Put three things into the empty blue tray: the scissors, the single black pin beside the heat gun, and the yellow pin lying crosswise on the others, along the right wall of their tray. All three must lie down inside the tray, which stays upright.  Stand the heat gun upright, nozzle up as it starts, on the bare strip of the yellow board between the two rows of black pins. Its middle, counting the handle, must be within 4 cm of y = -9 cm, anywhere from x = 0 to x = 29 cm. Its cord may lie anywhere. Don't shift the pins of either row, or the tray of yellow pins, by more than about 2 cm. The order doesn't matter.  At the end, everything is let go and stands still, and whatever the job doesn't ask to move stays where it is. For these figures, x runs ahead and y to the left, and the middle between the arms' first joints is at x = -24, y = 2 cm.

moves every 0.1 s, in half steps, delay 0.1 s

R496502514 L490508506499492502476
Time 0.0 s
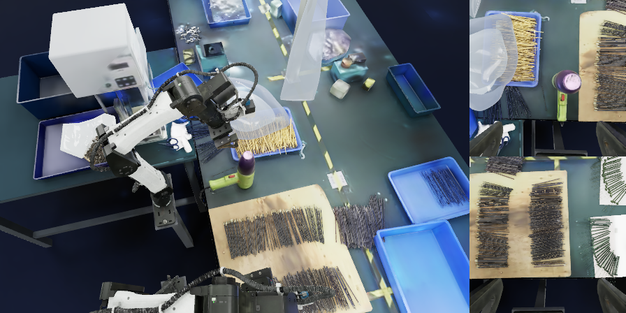C562 R523695253547588508521498402094 L498698372543590512525501403094

R493504527500496500500 L480516511499484502476
R487508559501492498500 L460532525499464504487
R481506580501492496500 L443538537499446504500
R472504606502492492500 L419544551501424502500
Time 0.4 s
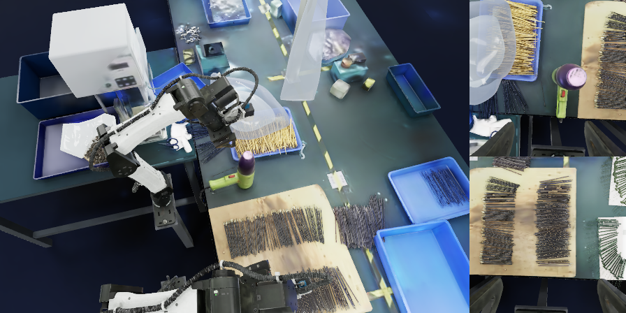C562 R522698260544589511527499404094 L495704373537592512532500405071

R469500620503494488500 L407552563501410502500
R469502628504496486500 L399562569499400502500
R473504629504500486500 L398564573499396502500
R479504629505502487500 L403568570498396499500
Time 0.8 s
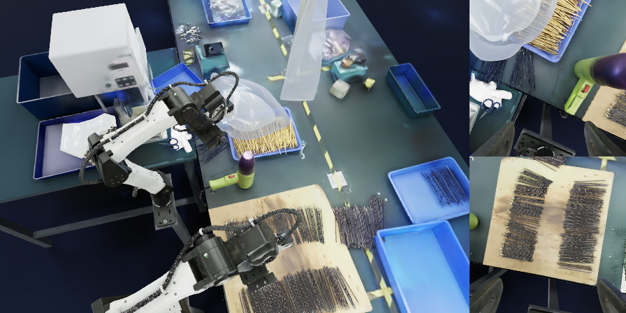C562 R515701283542589518541499409094 L480716380523595522568501427071

R486510633505502487500 L406568567499398498500
R492516636505502489500 L416568561500398494500
R491512640505500489500 L425568557503400490500
R490504644507500487500 L436570554506402483500
